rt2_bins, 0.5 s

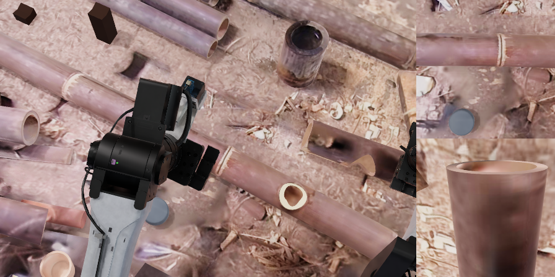R 528 -181 118, 28 3 -96, -96 -8 -28, 95. L 270 208 340, 45 0 -89, 0 -100 1, 95. Camera 35 37 1099, 33 17 -93, 45 -89 0

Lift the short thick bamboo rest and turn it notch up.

0 129 130 122 128 129 128 0 128 128 128 128 128 128 0
